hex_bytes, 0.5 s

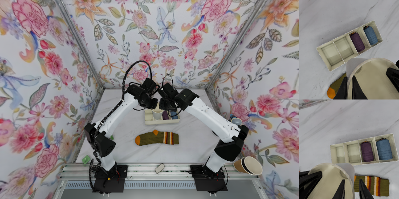R 95 538 388, -14 85 50, 97 21 -8, 24. L 20 552 400, 35 88 30, 89 -21 -41, 8. Camera 797, 0 77 64, 100 0 0

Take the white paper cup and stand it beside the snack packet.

7ED8496567E08117E59CE7FD8058007F47FD801F45
